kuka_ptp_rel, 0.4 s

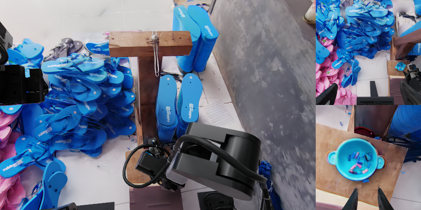R joints 61 120 32 10 15 43, 168 -20 151, 33 7 -94, 29 -96 3, 28. L joints 13 77 98 -85 6 11, 271 285 579, 45 0 -89, 1 -100 1, 92. Camera 23 41 951, 46 -9 -88, -10 -99 5

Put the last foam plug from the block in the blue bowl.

R: PTP_REL {A1 -0.42, A2 2.73, A3 -0.27, A4 2.99, A5 -1.12, A6 -1.87}
R: GRIP(28.4)
L: GRIP(91.8)
